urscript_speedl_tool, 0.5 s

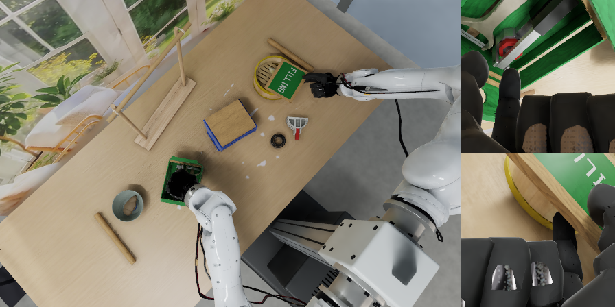R 291 1059 508, -89 -7 45, 7 -100 -3, 21, tips -4 -137 176, 1 -178 181, 3 -140 115, 13 -136 104, 23 -130 90. L -138 1026 121, 22 93 30, -96 15 25, 15, tips -22 139 180, -21 175 183, -9 137 114, 2 136 103, 13 133 91. Camera 1130, 1 98 20, 100 -1 0

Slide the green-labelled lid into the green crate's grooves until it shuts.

speedl(in_tool([0.000, -0.002, 0.018, 0.01, 0.00, -0.01]), a=5) # right
rq_move(255) # right
set_thumb([0.012, -0.010, -0.006]) # right
set_index([0.008, 0.016, -0.008]) # right
set_middle([0.000, 0.000, 0.000]) # right
set_ring([0.000, 0.000, 0.000]) # right
set_little([0.000, 0.000, 0.000]) # right
speedl(in_tool([0.000, 0.000, 0.000, 0.00, 0.00, 0.00]), a=5) # left
rq_move(208) # left
set_thumb([0.000, 0.000, 0.000]) # left
set_index([0.000, 0.000, 0.000]) # left
set_middle([0.000, 0.000, 0.000]) # left
set_ring([0.000, 0.000, 0.000]) # left
set_little([0.000, 0.000, 0.000]) # left
